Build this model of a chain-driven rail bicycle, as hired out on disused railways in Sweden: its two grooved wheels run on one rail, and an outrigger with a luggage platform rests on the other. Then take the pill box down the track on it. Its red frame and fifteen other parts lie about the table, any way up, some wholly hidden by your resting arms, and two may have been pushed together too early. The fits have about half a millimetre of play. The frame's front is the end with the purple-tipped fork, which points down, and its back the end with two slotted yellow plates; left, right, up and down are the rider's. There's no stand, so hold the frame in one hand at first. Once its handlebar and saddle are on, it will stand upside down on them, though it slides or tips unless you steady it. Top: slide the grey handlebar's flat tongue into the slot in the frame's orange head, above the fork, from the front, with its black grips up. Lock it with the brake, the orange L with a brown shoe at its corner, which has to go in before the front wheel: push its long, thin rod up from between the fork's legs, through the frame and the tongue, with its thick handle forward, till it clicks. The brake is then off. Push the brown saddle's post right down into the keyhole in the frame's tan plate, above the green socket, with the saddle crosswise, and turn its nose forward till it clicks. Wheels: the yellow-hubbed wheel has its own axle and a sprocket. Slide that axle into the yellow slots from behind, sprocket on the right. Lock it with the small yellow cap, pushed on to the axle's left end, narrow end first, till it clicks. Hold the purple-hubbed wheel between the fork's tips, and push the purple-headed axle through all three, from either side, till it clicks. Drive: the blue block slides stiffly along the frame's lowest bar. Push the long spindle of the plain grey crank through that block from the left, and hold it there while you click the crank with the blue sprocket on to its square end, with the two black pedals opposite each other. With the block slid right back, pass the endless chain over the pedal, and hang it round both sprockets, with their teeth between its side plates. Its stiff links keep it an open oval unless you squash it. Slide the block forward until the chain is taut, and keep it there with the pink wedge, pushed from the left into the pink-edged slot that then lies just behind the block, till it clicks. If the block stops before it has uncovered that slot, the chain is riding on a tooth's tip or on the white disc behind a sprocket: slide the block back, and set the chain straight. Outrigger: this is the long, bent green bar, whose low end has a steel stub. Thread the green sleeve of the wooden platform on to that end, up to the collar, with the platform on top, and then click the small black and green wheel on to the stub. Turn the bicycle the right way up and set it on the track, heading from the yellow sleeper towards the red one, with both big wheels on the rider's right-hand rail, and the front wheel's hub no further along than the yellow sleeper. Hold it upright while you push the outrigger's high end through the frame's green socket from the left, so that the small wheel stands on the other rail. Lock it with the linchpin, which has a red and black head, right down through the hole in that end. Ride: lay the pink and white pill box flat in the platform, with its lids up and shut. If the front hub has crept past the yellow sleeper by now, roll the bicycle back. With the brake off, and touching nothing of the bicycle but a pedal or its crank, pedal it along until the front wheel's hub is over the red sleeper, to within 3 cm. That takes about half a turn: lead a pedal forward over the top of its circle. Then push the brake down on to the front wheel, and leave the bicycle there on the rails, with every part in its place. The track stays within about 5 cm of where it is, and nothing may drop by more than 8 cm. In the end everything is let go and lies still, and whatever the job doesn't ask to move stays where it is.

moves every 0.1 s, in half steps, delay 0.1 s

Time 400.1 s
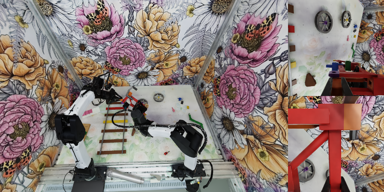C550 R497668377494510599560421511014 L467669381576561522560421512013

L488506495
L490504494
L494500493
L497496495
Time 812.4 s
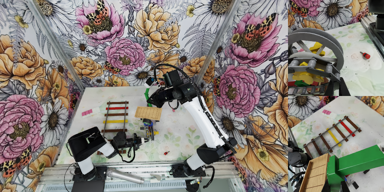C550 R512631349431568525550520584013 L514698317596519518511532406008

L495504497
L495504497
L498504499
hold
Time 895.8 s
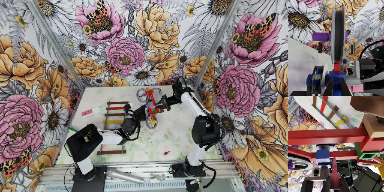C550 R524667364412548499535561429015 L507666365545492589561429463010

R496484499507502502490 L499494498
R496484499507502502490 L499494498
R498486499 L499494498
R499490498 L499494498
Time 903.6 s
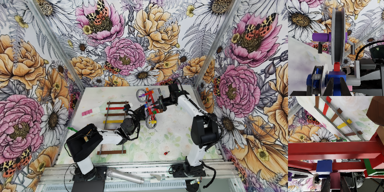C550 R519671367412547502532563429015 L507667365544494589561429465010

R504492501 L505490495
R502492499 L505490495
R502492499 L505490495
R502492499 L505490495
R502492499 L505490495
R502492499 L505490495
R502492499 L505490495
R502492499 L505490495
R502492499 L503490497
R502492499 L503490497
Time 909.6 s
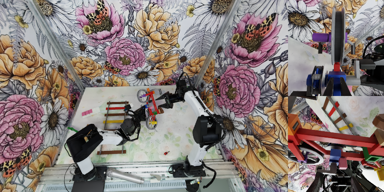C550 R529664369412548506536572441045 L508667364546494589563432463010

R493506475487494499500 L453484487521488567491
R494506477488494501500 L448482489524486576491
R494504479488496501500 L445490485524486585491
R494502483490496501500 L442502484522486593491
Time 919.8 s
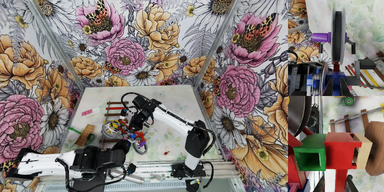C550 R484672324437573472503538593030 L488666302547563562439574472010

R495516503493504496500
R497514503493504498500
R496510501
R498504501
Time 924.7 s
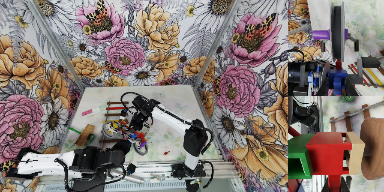C550 R484675324439573469505542590014 L488664302548560564438575476024

R498500507 L468474457489494497500
R498500507 L463462454488492495500
R498502509506502500490 L457456462486486495500
R503502510506504498490 L455448487484474494500
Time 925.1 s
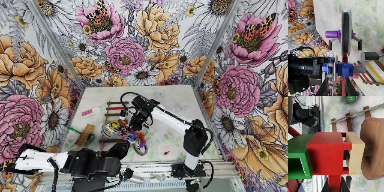C550 R483674324438572469504542591014 L487655296552557564441578479024

R504504507 L454450508483466496500
R507504502 L458442529482458494500
R506502500 L461434541483454490500
R506502498 L456424553481448484500
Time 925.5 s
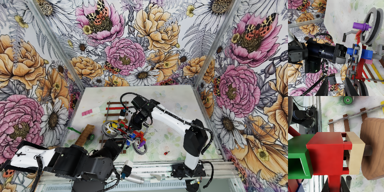C550 R483675325438573472505539592014 L484637298551552568456584470024

R506500498 L452418556480446480500
R504498499 L443420558482442478500
R504496499 L437424558481440476500
R502494499 L430468566479436476500
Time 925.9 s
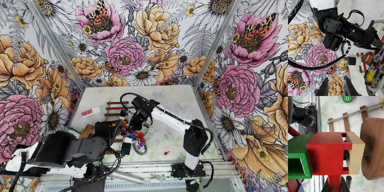C550 R483676325439574472506540591014 L479614308541544580485590458024

R501494498 L427504571475432475500
R501494498 L425562577470428479500
R501494498 L432588580466426474500
R500486506506496509490 L429610578467426469500
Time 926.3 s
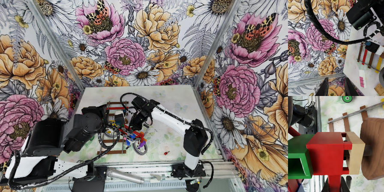C550 R483675325439574472506540591014 L465607323516542589517588455024

R497480513513492517490 L431616576469428461500
R492462527529486534490 L424612565475432453500
R488446540544480551490 L420606558482432447500
R486426549557474562490 L415606547486434446500
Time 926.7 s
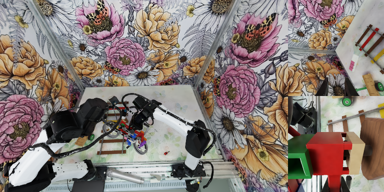C550 R484674326435572475502534594013 L449620337483548586547581464024

R482410550566470570490 L412606542490434445500
R483402546572466570490 L403610531494434446500
R486400541576466569490 L397614525498432445500
R493398537582466568490 L404622521504432445500
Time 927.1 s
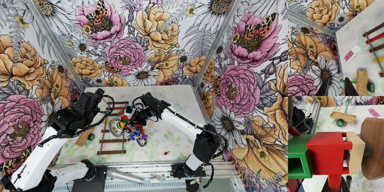C550 R485664333419558487487505599013 L428631344460552575571569489024

R498398533585468565490 L413630525511432446500
R500404533590472561490 L434650534517432448500
R501408535594474560490 L448662540525432452500
R501420537598480557490 L458672536532432457500
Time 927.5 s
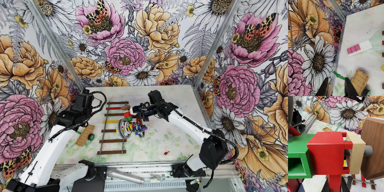C550 R487654338408539494480466592013 L411647348444555562580555524024

R504428540599484555490 L455674526536430462500
R511432534603488554490 L447668501543428466500
R516426529607492553490 L442662484548426471500
R525422518612494549490 L438660458552426476500
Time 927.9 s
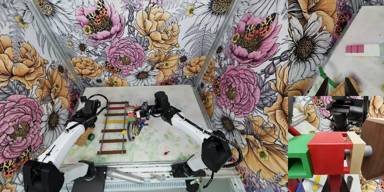C550 R490651342402520498485432571013 L402671352432554550573539557024

R531416508616496548490 L437658442554426478500
R537418499615500546490 L442644426553430482500
R541424491615502545490 L447628417554434484500
R535434491599506538490 L462596427545450488500
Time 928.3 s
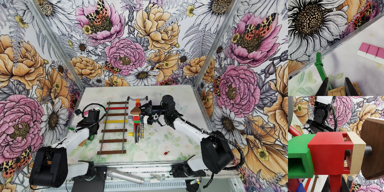C550 R495646342400502498498407536014 L392692344420548536550519585024

R529438492585508534490 L473574437532462490500
R518444499563510527490 L487552458520476491500
R512452507547512521490 L493544467508484492500
R508460514533514516490 L498544468498490492500
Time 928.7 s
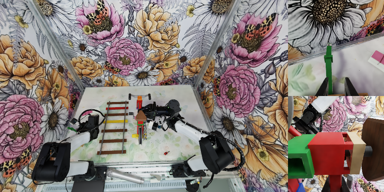C550 R498643339401492493508401507014 L388698339415542532535499594024

R505468519524516514490 L501546463490494492500
R504474524520516511490 L500550461485496491500
R503478526516516512490 L502552460483496492500
R503480526513516511490 L502544467483496492500
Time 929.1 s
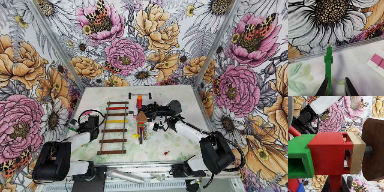C550 R499640338401490492510401500014 L388699338414541531532496595024

R500484525508516508490 L502532477488498493500
R498492525503514505490 L502520485492500494500
R497496521499510504490 L504514491495502495500
R498498515499506502490 L503508497495502497500
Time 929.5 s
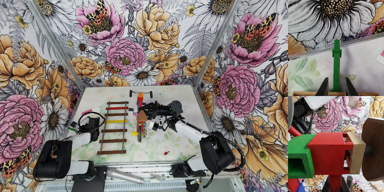C550 R499638339401487496514401494014 L387703335414544527530500595024

R499500511
R500502506
L501498504
L501496504
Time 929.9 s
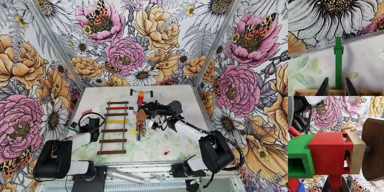C550 R499638341401486498514401493014 L388704334415545527531502595024

L501496504
L501496504
R499496498 L501496504
R499496498 L501496504
R499496498 L499496504
R499496498 L499496504
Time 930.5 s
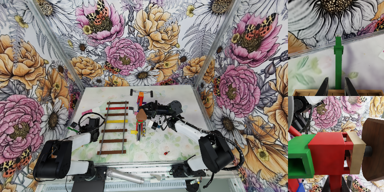C550 R499639341401486498514401494014 L388704334415546527531502595024

R499496498 L499496504
L501496504
L501498502
L500498500
L498500501
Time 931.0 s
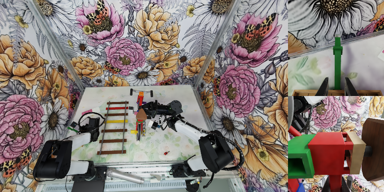C550 R499638341401486498514401494014 L388704334415545527531501595024

hold
L491502504
L484504508501500502500
L472508513503500503500
L469512516
L471514516503502503500
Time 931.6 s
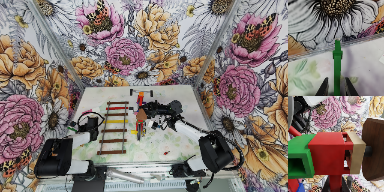C550 R499638341401486498514401494014 L385704336414544526529501596024

L478514512
L482514511
L486512508
L485514506
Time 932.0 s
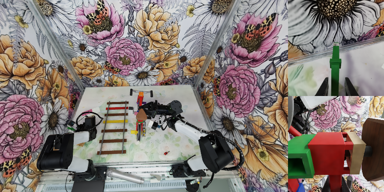C550 R499638341401486498514401494014 L381705338413542526529501596024

L486514504
L486516502
L492514500
L498512499
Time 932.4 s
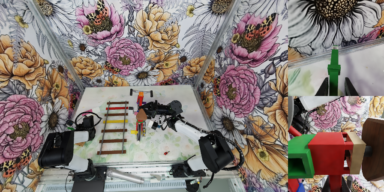C550 R499638341401486498514401494014 L378706339413542526529501596024

L501510498
L501510496
L500510494
L500510494
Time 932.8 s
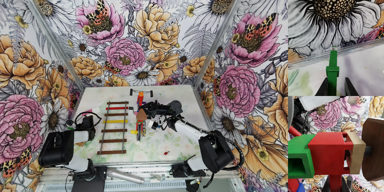C550 R499638341401486498514401494014 L378706340413542527530500595024

L500508494
L499504498
L500502500500502500496
hold
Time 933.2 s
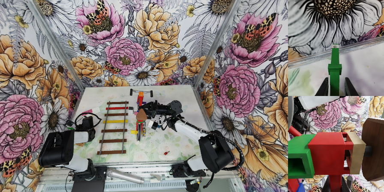C550 R499638341401486498514401494014 L378707339414543528531500595024

hold
hold
hold
hold
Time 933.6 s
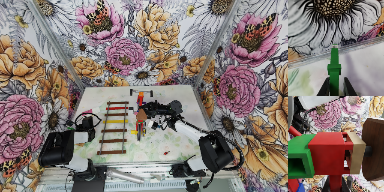C550 R499638341401486498514401494014 L378707339414543528531500595021

L499500498500500500479
L499500498500500500479
L500500500500500500489
L502500501500500500489
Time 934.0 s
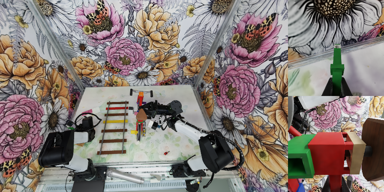C550 R499638341401486498514401494014 L378707339414543528531501595012

L502500501500500500489
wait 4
L499490498
L499480498
L503460505498502499490
L508440514498506499490
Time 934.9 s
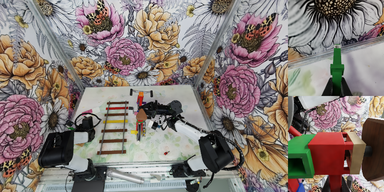C550 R499638341401486498514401494014 L378707338414544527531502595012

L523430548494524493490
L539432577489540488490
L564444597477560483490
L581454605470572479490
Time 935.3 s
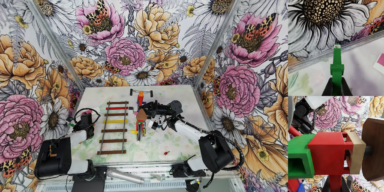C550 R499638341401486498514401494014 L381700344420549534541505591012

L598452600468582479490
L609446594470588481490
L620436580473592482490
L627428568477596483490
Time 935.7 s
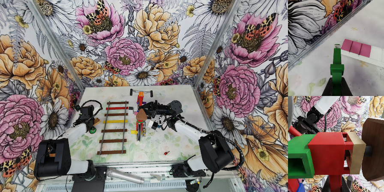C550 R499638341401486498514401494014 L394696358442565550572512568012

L634414556483598484490
L637406543488598485490
L643396527492600486490
L646388514496600485490
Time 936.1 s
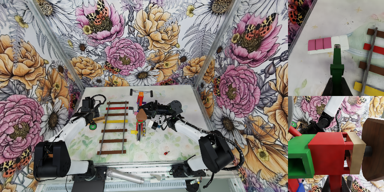C550 R499638341401486498514401494014 L413689367474576559595510528012

L647380495502602483490
L650372480508602481490
L647364460511602480490
L647356447515602479490
